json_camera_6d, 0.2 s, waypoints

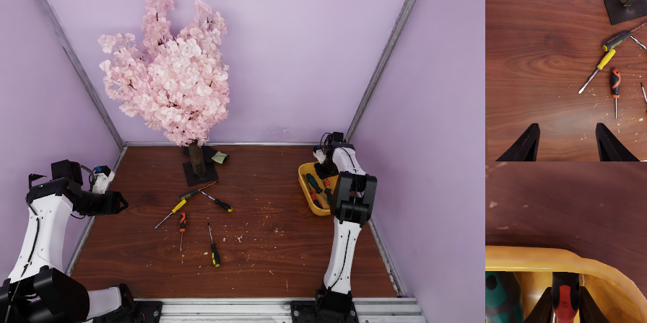R 364 62 1049, 7 43 90, 96 -28 6, 23. L -415 146 765, 17 28 95, 98 -11 -14, 55. Camera 860, 0 -66 -75
{"right": {"position": [0.364, 0.062, 1.049], "rotation": [-0.277, -0.858, 0.432, 0.958, -0.280, 0.059], "gripper": 0.023}, "left": {"position": [-0.415, 0.146, 0.765], "rotation": [-0.064, -0.954, 0.293, 0.984, -0.110, -0.141], "gripper": 0.055}}

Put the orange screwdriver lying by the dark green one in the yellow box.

{"right": {"position": [0.364, 0.062, 1.049], "rotation": [-0.277, -0.858, 0.432, 0.958, -0.280, 0.059], "gripper": 0.036}, "left": {"position": [-0.415, 0.146, 0.765], "rotation": [-0.064, -0.954, 0.294, 0.984, -0.109, -0.141], "gripper": 0.056}}
